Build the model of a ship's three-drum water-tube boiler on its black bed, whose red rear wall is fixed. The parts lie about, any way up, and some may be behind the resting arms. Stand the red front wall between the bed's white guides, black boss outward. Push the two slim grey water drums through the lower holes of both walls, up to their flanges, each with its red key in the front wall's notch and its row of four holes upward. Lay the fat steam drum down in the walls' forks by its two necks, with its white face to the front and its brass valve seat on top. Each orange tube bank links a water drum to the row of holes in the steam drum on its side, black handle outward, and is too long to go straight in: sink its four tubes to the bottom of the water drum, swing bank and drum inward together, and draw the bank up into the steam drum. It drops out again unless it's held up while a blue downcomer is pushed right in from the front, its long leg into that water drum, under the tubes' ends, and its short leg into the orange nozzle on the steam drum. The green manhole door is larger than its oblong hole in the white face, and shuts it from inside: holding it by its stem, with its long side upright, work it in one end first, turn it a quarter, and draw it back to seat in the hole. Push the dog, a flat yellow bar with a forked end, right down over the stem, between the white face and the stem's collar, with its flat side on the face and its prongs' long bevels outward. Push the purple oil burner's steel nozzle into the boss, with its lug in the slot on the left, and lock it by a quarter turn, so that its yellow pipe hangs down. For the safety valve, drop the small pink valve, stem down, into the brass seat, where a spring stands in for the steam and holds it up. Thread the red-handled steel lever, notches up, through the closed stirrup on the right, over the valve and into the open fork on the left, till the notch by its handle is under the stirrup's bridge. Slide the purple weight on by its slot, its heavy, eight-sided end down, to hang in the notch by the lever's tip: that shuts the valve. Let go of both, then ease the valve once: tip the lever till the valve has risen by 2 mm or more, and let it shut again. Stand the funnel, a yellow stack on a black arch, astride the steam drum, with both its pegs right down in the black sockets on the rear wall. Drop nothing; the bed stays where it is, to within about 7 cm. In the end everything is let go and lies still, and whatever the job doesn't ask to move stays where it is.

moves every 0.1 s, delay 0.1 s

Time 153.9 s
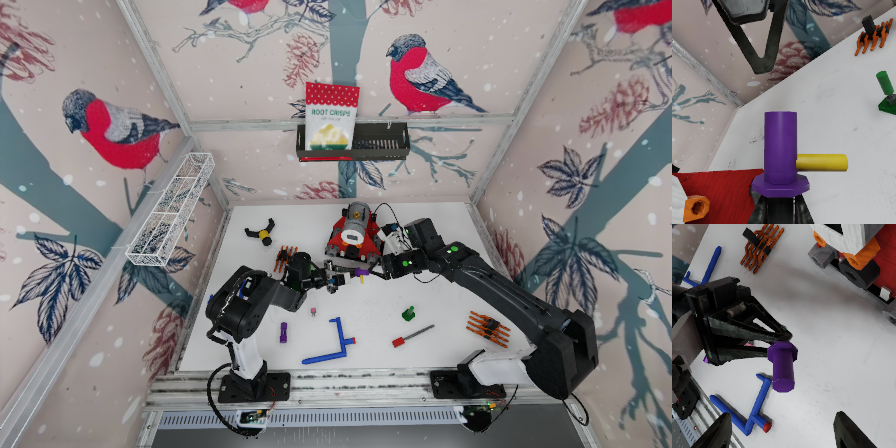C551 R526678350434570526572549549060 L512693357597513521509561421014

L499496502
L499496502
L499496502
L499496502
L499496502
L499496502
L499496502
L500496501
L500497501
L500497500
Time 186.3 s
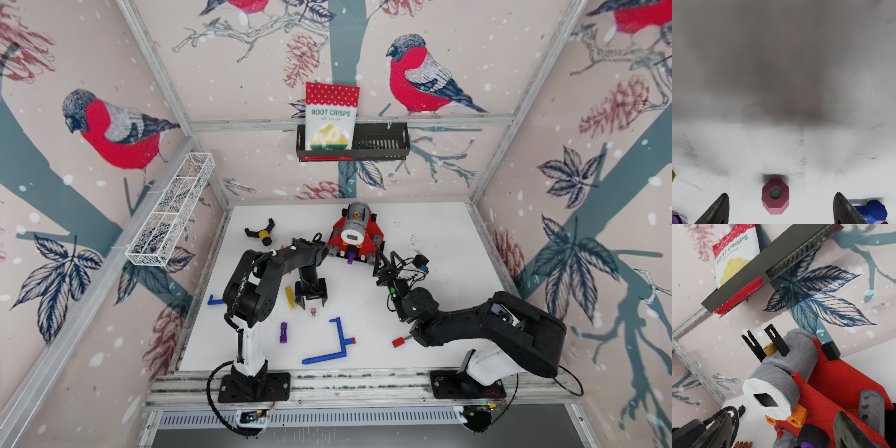C551 R534671362479486597580555525060 L476725341504594468599499510059

L497506491496499502500
L497503491496499502500
L496502490496499502500
L496502490496499502500
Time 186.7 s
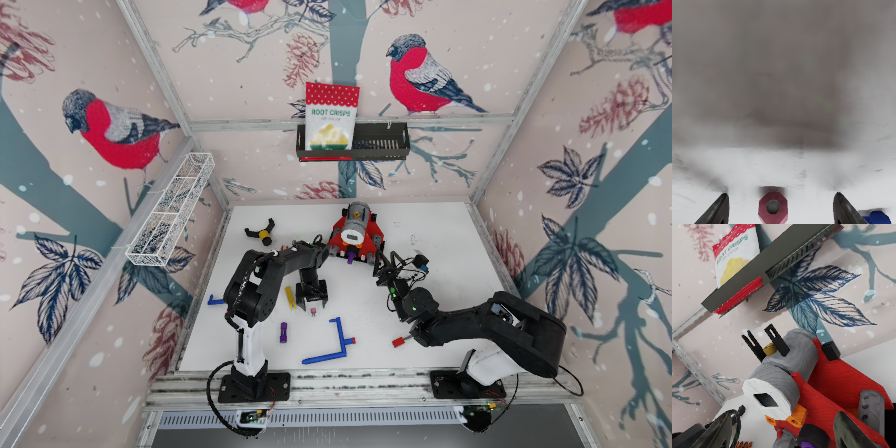C551 R534671362479486597580555525060 L476726341504595468599499510059

L496502490495499502500
L496501490495499502500
L496501490495499502500
L496501489495499502500
L496501489495499503500
L496501489495499503500
L495501490495499503500
L495501490495499503500
L495501490495499503500
L495501490495499502500
L495501490495499502500
L496501490495499502500
L496501489495500503500
L496501489496500503500
L496501490496499503500
L495501490496499503500
L495501490495499503500
L495501490495499503500
L495501490495499503500
L495500490496499503500
L495500490496499502500
L495500490496499502500
L495500490496499502500
L495500490495499503500
L495500490495499503500
L495500490496499502500
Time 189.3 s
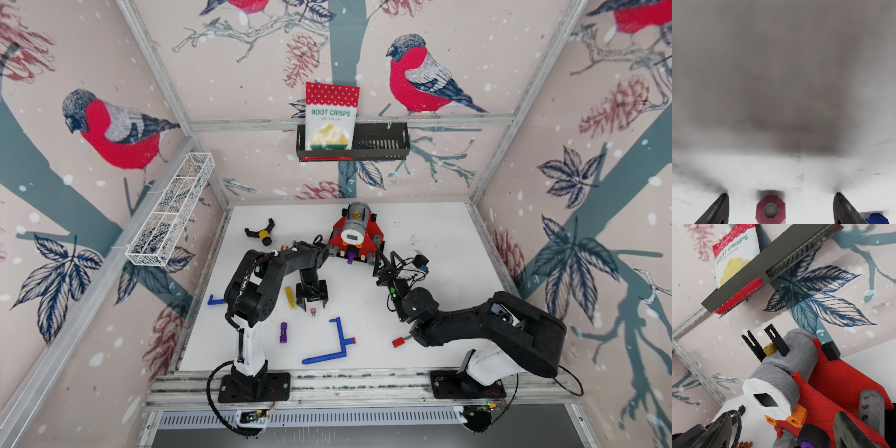C551 R534671362479486597580554525060 L476727341505595468599499511059

L495500490496500502500
L496500490496500502500
L497499491496500502500
L496499492496500502500
L496499492496499502500
L496499492496499502500
L496499492496500502500
L496499492496500502500
L496499492496500502500
L497499492496500502500
L496499492496500502500
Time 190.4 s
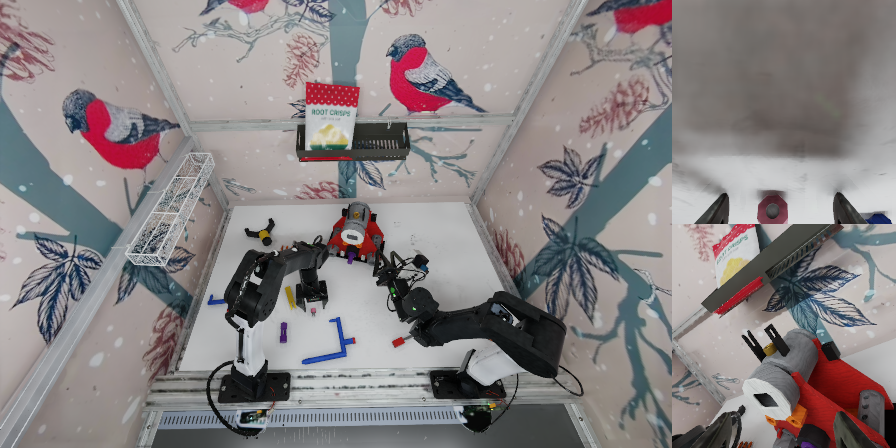C551 R534671362479486597580554525060 L476727341504595468599499511059

L497499493497500502500
L497500494497500502500
L497500494497500502500
L497500494497499502500
L497500494497499502500
L497500494497499502500
L497500494497499502500
L497500494497500502500
L497500495
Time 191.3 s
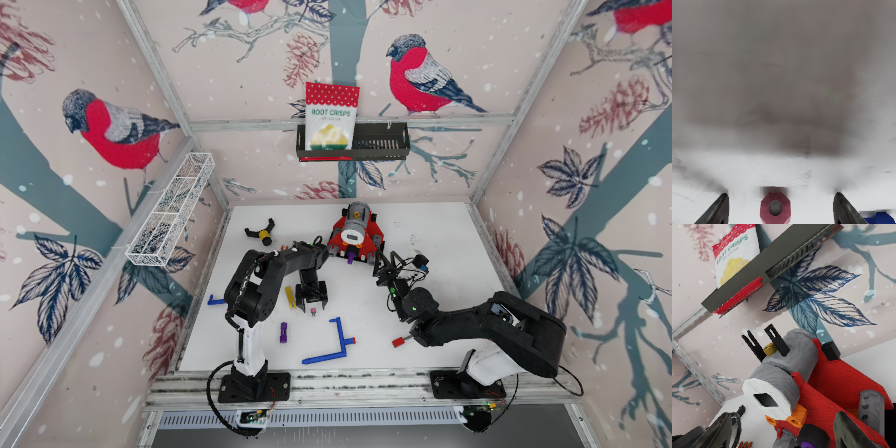C551 R534671362479486597580554525060 L476727340504594467599500511059

L498500496
L499500497
L499500498
L499500498
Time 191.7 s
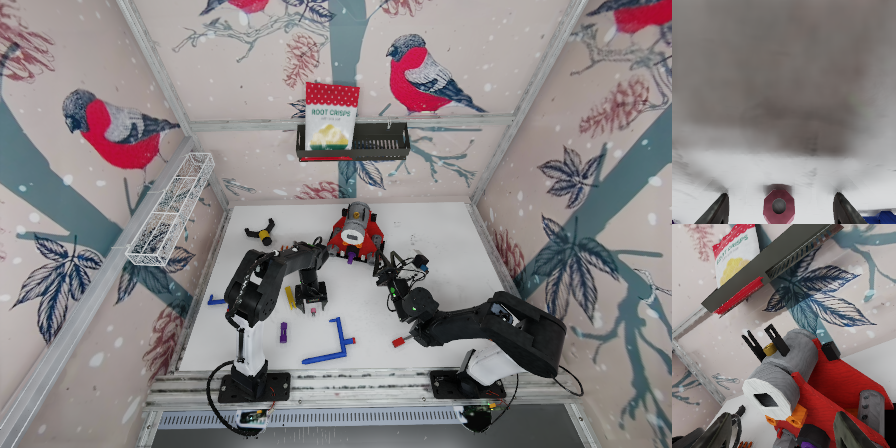C551 R534671362479486597580554525060 L475727339503594465599501511059

L499500498
hold
L499500499499500500460
L499500499499500500460
L499500499499500500466
L499500499500500500487
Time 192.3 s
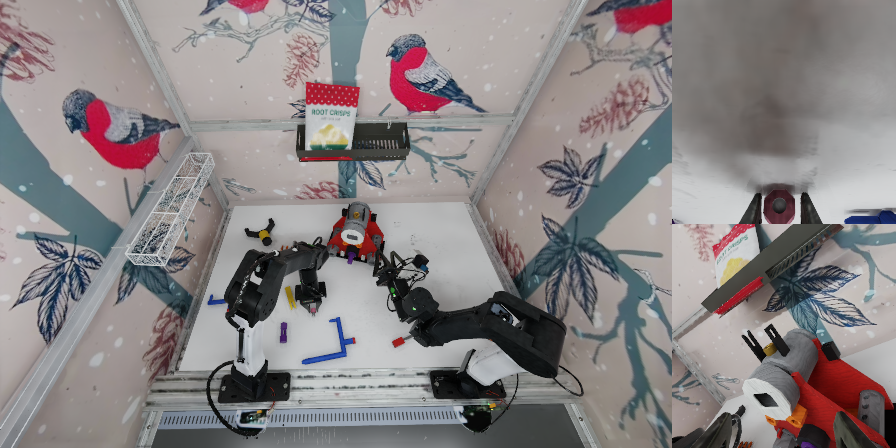C551 R534671362479486597580554525060 L475727339503594465599501511018

L500500499500500500492
L500500499500500500493
L500500499500500500493
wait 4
L500490499
L500480500
L506461509504502499490
L514443521510504498490
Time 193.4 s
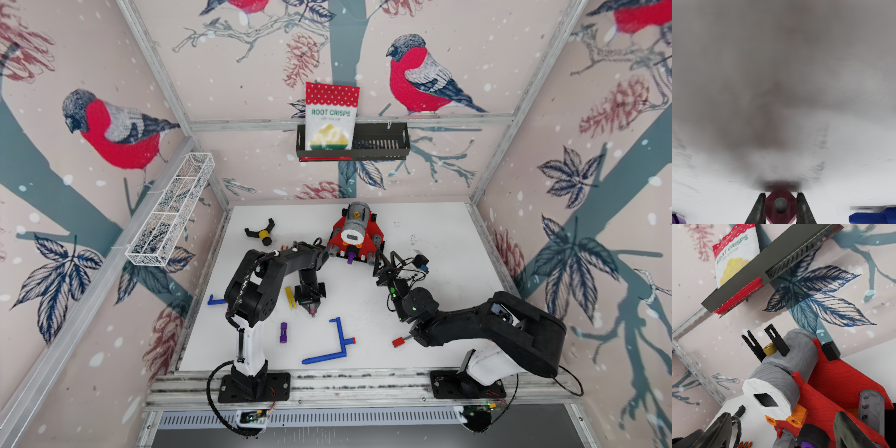C551 R534671362479486597580554525060 L474726338502593463599503511016

L523428537526510495490
L526423542537515494490
L525422545543517495490
L526423551546517496490
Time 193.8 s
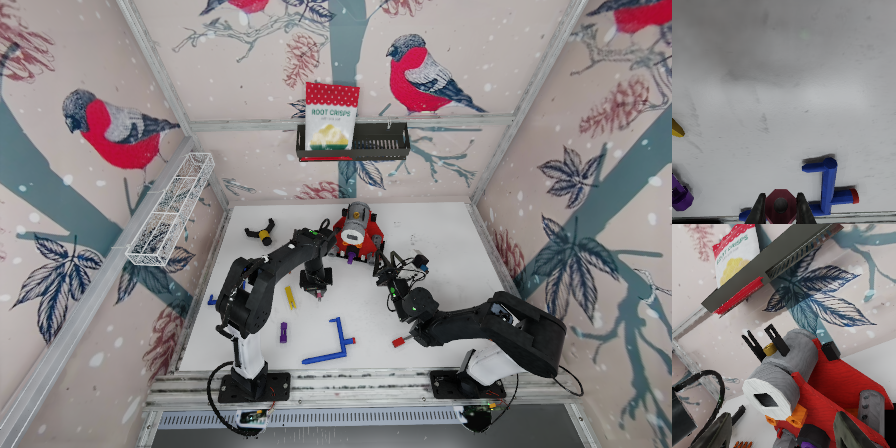C551 R534671362479486597580554525060 L481710345505598479600496504016

L530425561547515496490
L532424566548513496490
L534421570550511495490
L535417571551509494490
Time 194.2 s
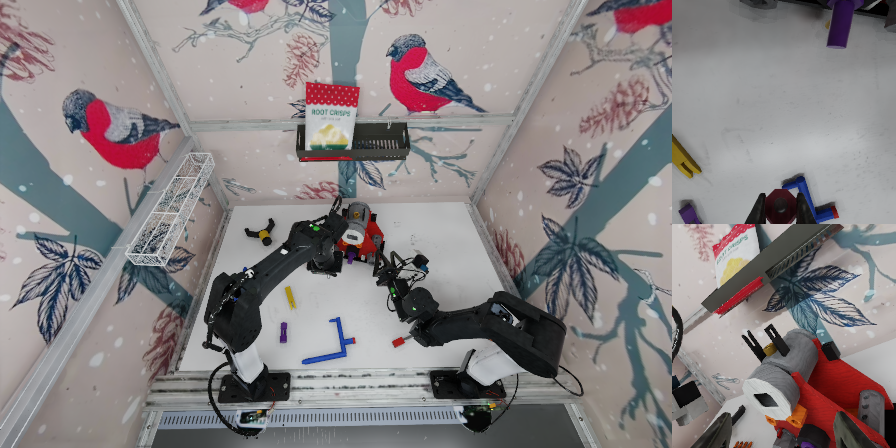C551 R534671362479486597580554525060 L492689359510597520598494483016

L536412573554507492490
L538407575557505490490
L537408574559502488490
L536408572561499486490
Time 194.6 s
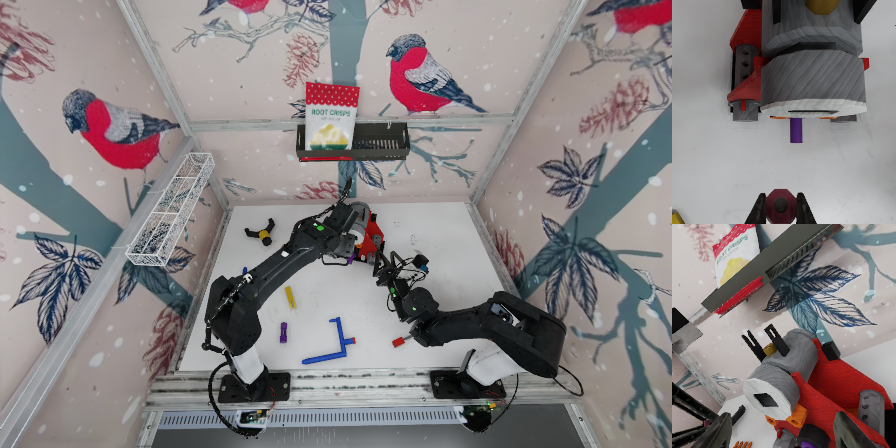C551 R534671362479486597580554525060 L503675375518581556596498472016

L530423564553497486490
L524435557545496487490
L518456549533496489490
L514481542523497492490
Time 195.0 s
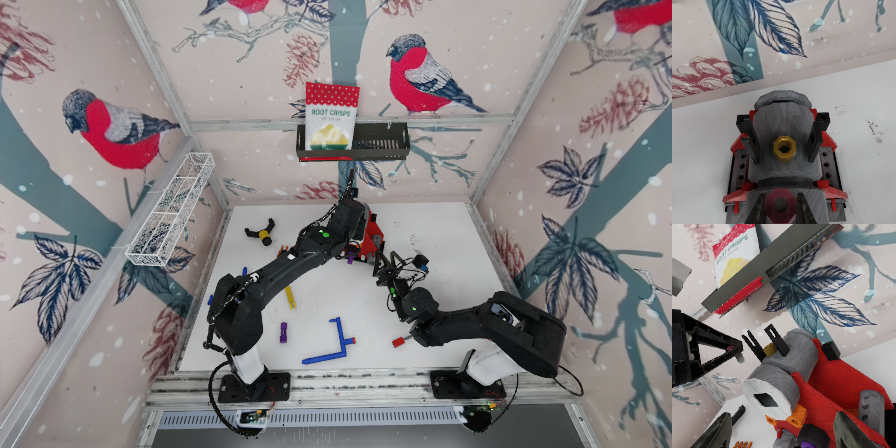C551 R534671362479486597580554525060 L512662391525550583596500470016

L508492531515498495490
L503492526512498495490
L500482519511498495490
L500476514511498494490
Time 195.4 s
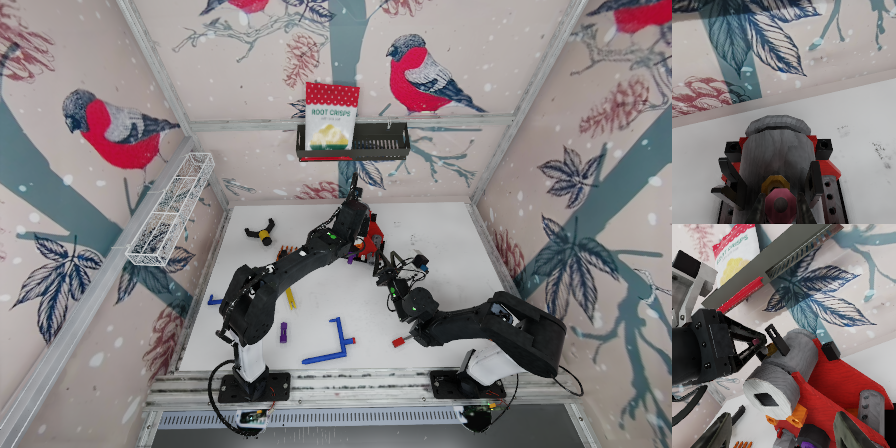C551 R534671362479486597580554525060 L515667397526544586596501471016

L500475514511498494490
L500475514511498494490
L500476514511498494490
L500476514511498494490
L500476514511498494490
L500476514511498494490
L500475513511498494490
L500476512511498494490
L500476512511498494490
L500476512511498494490
L499475512511498494490
L499474512511498494490
